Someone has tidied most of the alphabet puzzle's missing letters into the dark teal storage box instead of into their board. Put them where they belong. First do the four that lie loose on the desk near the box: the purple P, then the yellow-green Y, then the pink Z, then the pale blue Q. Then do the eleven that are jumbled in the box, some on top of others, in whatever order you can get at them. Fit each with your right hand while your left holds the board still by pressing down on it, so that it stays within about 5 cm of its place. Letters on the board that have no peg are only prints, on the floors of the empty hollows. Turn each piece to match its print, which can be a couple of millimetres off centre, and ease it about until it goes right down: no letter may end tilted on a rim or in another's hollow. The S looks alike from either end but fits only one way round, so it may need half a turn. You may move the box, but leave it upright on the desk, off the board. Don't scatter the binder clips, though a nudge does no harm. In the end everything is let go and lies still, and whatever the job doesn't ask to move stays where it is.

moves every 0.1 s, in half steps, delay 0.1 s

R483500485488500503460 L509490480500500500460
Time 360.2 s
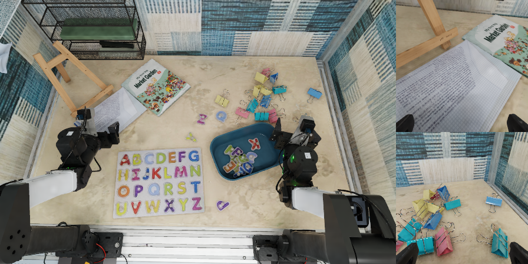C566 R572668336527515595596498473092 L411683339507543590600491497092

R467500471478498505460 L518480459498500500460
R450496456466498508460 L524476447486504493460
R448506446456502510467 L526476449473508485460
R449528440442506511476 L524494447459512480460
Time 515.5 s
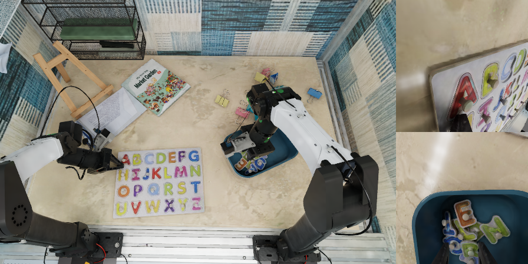C566 R530678307478595479462512592028 L427693304564577506577436504000

L483526487493500514500
L483526487493500514500
R496526498 L483526487493500514500
R494546496500500504500 L483526487493500514500
R494560494 L483526487493500514500
R488554505504502506500 L483526487493500514500
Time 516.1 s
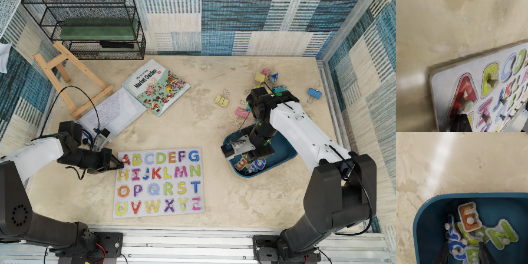C566 R531682304479595476463514592028 L427693304564577506577436504000

R487544513506502508500 L483526487493500514500
R485538515506502508500 L483526487493500514500
R485534513504502506500 L483526487493500514500
R484534511502502506500 L483526487493500514500
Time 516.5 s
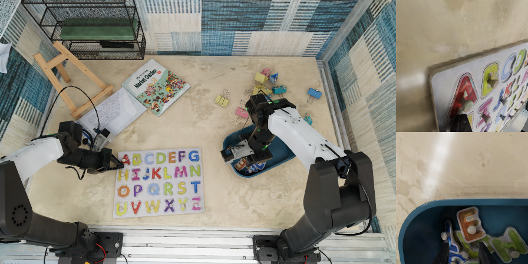C566 R531687304479595478462513592028 L427693304564577506577436504000

R484532509 L485526487493500514500
R486530507 L483526487493500514500
R486528505 L483526487493500514500
R486528503 L483526487493500514500
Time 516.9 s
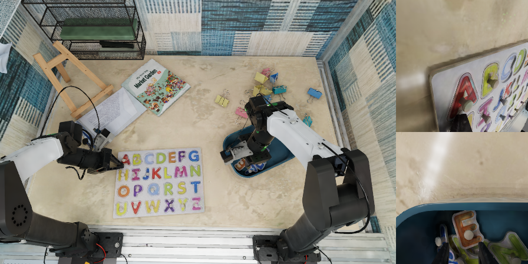C566 R531690304478595479462512592028 L427693304564577506577436504000

R486526503 L483526487493500514500
R486522503 L483526487493500514500
R486518505 L483526487493500514500
R486514503 L483526487493500514500
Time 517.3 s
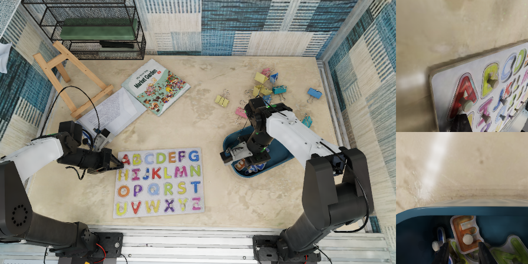C566 R531692305478595479462511592028 L427693304564577506577436504000

R486514503 L483526487493500514500
R486514501 L483526487493500514500
R486514501 L483526487493500514500
R490512500 L483526487493500514500
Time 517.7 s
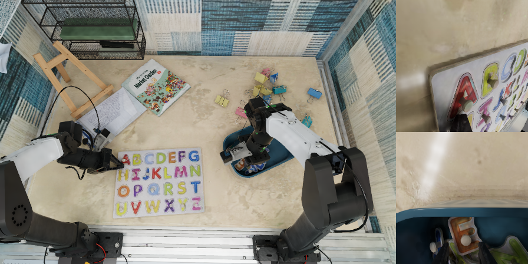C566 R530693305478595479463511592028 L427693304564577506577436504000

R492506500 L483526487493500514500
R494502502 L483526487493500514500
L483526487493500514500
L485526487493500514500
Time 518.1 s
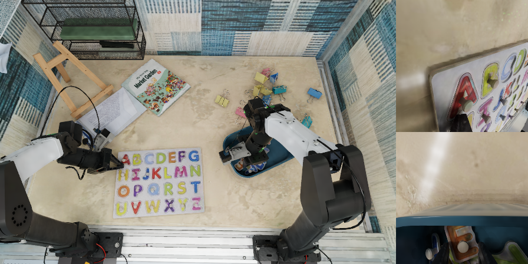C566 R529694305476595479463511592028 L427693304564577506577436504000

L485526487493500514500
L483526487493500514500
L483526487493500514500
R500498500500498500494 L483526487493500514500
R500498500500498500494 L483526487493500514500
R502498500500498500488 L483526487493500514500
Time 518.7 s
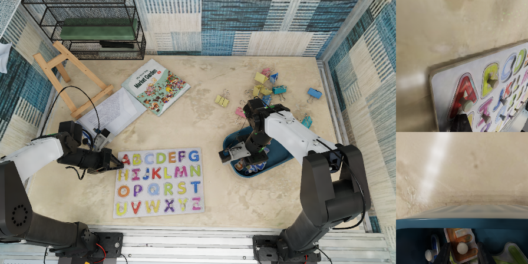C566 R529694305476595479464511592025 L427693304564577506577436504000

R502498500500498500488 L483526487493500514500
R502498500500500500490 L483526487493500514500
R502498500500500500493 L483526487493500514500
R502498500500500500494 L483526487493500514500
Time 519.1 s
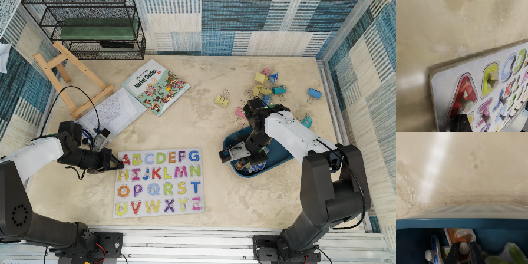C566 R529694305476595479464511592010 L427693304564577506577436504000

R502498500500500500495 L483526487493500514500
R500498500500500500495 L483526487493500514500
R500498500500500500495 L483526487493500514500
R502488500500500500504 L483526487493500514500
R502478502 L483526487493500514500
R504454504 L483526487493500514500
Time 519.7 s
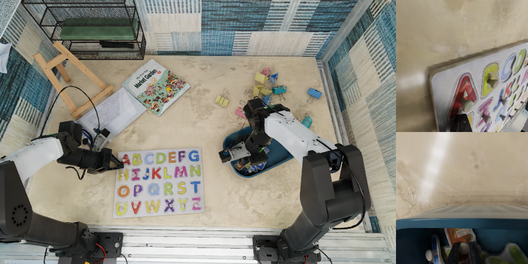C566 R529694305476595479464512592009 L427693304564577506577436504000

R504430506 L485526487493500514500
R506414506 L485526487493500514500
R508404502 L483526487493500514500
R510426496 L483526487493500514500
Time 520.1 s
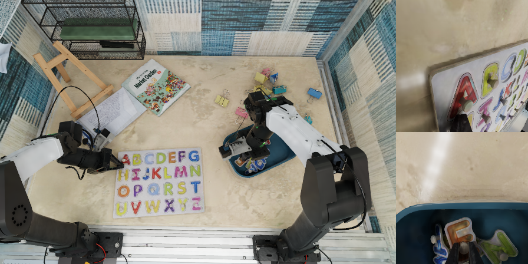C566 R529686307476595479463511592009 L427693304564577506577436504000

R510454490 L483526487493500514500
R509478486 L483526487493500514500
R506486490 L483526487493500514500
R506486496 L483526487493500514500
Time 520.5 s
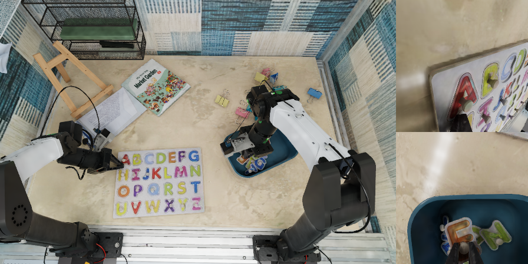C566 R529680307476594478463512592009 L427693304564577506577436504000

R504486498 L483526487493500514500
R504488500 L483526487493500514500
R502490500 L483526487493500514500
R502496500 L483526487493500514500
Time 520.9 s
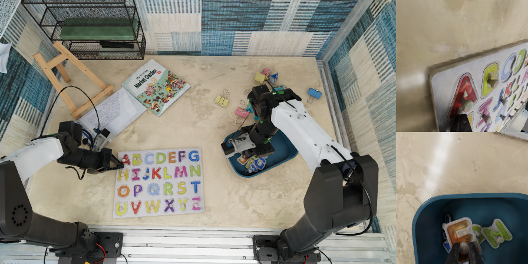C566 R530679306476595478463512592009 L427693304564577506577436504000

L483526487493500514500
L483526487493500514500
L483526487493500514500
L483526487493500514500
R496482500502514500500 L483526487493500514500
R490464500502530502500 L483526487493500514500
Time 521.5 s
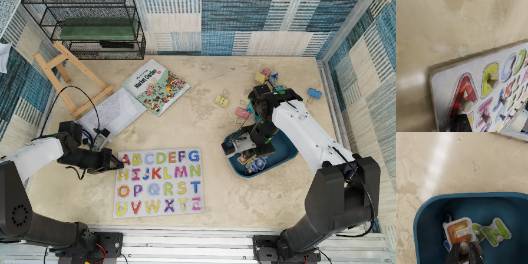C566 R530678306476595479463511592009 L427693304564577506577436504000

R476452501504544502500 L483526487493500514500
R460448502502554504500 L483526487493500514500
R444458505502558506500 L483526487493500514500
R432466507500560506500 L483526487493500514500
